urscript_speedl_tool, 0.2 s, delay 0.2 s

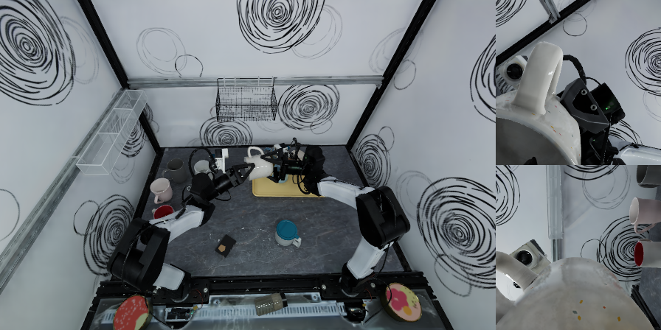R 61 594 504, -100 -1 10, -1 100 2, 89. L 11 560 465, 85 -21 49, 12 -82 -56, 44. Camera 875, 0 76 65, 100 0 0

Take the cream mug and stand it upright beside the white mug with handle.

speedl(in_tool([0.000, 0.000, 0.000, 0.00, 0.00, 0.00]), a=5) # right
rq_move(126) # right
speedl(in_tool([0.001, 0.006, 0.003, -0.01, -0.01, 0.03]), a=5) # left
rq_move(148) # left
